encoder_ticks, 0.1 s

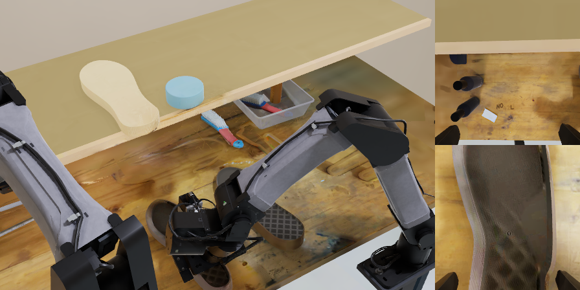R joints 71 118 77 -35 30 67, 211 59 25, 52 2 -85, 2 -100 -2, 91. L joints 13 77 98 -85 6 12, 272 360 310, 44 1 -90, 1 -100 -1, 92. Camera -364 356 854, 66 -39 -64, -51 -86 0
2853,3396,2925,1649,2387,2806,91,2199,2920,3162,1084,2117,2181,92

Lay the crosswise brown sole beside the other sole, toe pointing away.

2871,3373,2929,1607,2414,2829,92,2199,2920,3162,1084,2117,2181,92
